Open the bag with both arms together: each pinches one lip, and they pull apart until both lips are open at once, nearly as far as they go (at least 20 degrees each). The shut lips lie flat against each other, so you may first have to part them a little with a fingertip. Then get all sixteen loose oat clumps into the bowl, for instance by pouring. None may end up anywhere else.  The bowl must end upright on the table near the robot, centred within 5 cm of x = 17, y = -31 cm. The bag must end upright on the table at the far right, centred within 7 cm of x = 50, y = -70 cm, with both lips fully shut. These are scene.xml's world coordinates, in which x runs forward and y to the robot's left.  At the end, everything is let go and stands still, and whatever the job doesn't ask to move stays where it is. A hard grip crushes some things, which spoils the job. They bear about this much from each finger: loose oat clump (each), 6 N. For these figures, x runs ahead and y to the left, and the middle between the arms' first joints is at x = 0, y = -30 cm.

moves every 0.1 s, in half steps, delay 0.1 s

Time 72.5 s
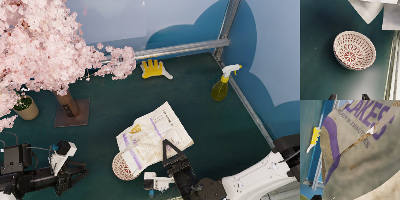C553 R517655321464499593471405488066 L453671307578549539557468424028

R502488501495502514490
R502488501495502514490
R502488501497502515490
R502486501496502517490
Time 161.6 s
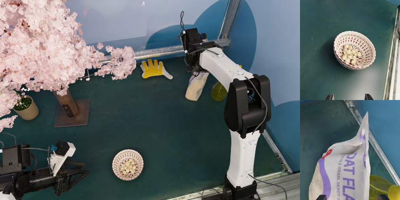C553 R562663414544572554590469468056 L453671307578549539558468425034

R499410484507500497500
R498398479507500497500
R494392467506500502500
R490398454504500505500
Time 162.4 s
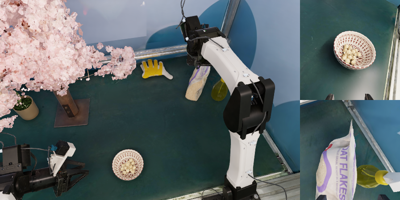C553 R559650408541576551591474467056 L453671307578549539558468425034

R493420451510500514500
R492426455508500513500
R491428457508498513500
R491426460509498511500
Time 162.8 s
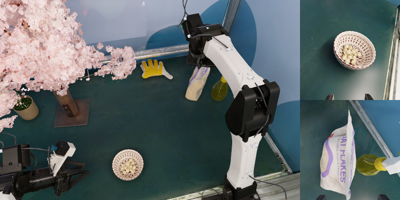C553 R558647404536579549592479466056 L453671307578549539558468425034

R493430461510498510500
R494428464511498508500
R494430464513498509500
R494428464513498509500
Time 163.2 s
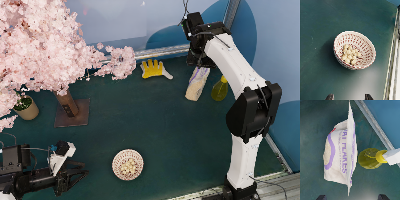C553 R556646401533582547592482465056 L453671307578549539558468425034

R497430469513496506500
R501436474512496504500
R502438480512496504500
R501440481513496502500
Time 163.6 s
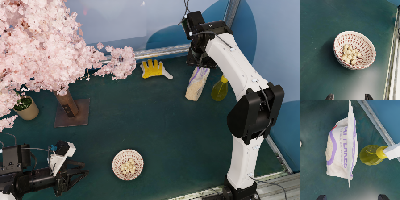C553 R556645399531583547592485465056 L453671307578549539558468425034

R503438482513496502500
R503440482513496502500
R503438482513496502500
R503438482514496500500
R504438483514498500500
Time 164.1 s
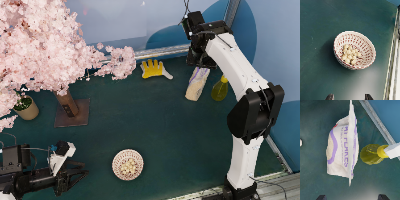C553 R555645399531583546593485465056 L453671307578549539558468425034

R504438483514498500500
R504438483514496500500
R504440483514496500500
R504440483514496500500
R504440483514496500500
R500500500500500500500
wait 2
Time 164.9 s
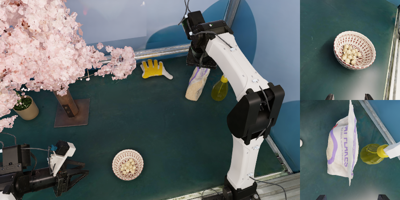C553 R555645398531583546592486465056 L453671307578549539558468425034

hold
hold
hold
hold
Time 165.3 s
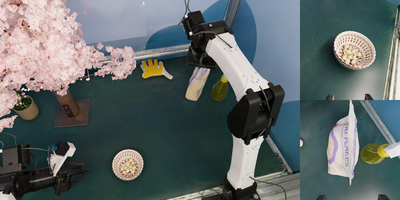C553 R555645398530583546592486464056 L453671307578549539558468425034

hold
hold
hold
hold
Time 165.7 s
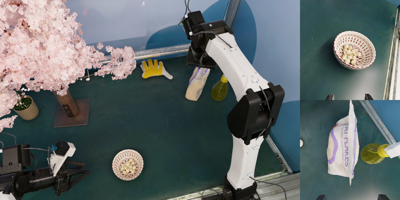C553 R555645398530583546592486464056 L453671307578549539558468425034

hold
hold
hold
hold
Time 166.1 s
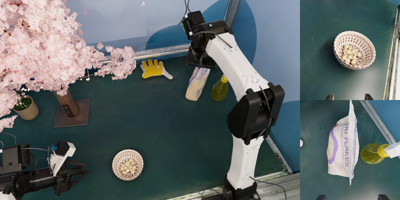C553 R555645398530583546592486464056 L453671307578549539558468425034

done
